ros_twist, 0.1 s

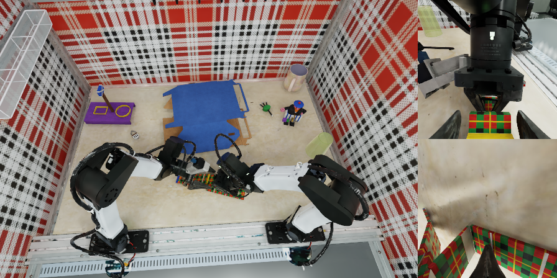R 187 -41 17, 17 50 -85, -34 -78 -53, 0. L 195 -19 72, -29 -90 -31, -95 30 2, 65. Camera -111 3 874, 51 -3 -86, -6 -100 0

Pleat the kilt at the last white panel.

right_twist: {linear: {x: 0.001, y: 0.005, z: 0.001}, angular: {x: 0.00, y: 0.00, z: 0.00}}
right_gripper: {position: 0.000}
left_twist: {linear: {x: 0.000, y: 0.000, z: 0.000}, angular: {x: 0.00, y: 0.00, z: 0.00}}
left_gripper: {position: 0.030}
